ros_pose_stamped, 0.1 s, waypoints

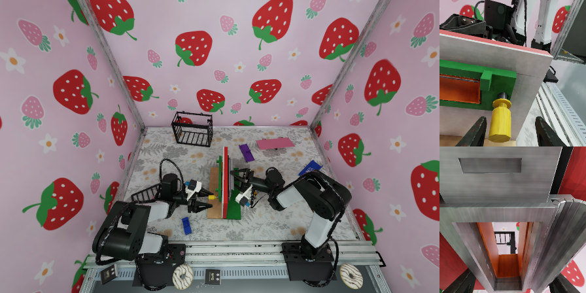R 280 1 158, 30 95 0, 0 0 100, 72. L 179 99 144, -6 -100 -7, -98 4 18, 50. Camera -117 65 878, 62 -1 -78, -1 -100 0
right_pose: {position: {x: 0.2798, y: 0.0012, z: 0.1580}, orientation: {x: 0.107, y: 0.698, z: 0.700, w: 0.108}}
right_gripper: {position: 0.0718}
left_pose: {position: {x: 0.1795, y: 0.0991, z: 0.1438}, orientation: {x: 0.547, y: -0.485, z: 0.422, w: 0.536}}
left_gripper: {position: 0.0500}

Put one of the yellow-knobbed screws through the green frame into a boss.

right_pose: {position: {x: 0.2797, y: 0.0013, z: 0.1580}, orientation: {x: 0.101, y: 0.699, z: 0.701, w: 0.105}}
right_gripper: {position: 0.0308}
left_pose: {position: {x: 0.1906, y: 0.1026, z: 0.1513}, orientation: {x: 0.539, y: -0.482, z: 0.445, w: 0.528}}
left_gripper: {position: 0.0504}
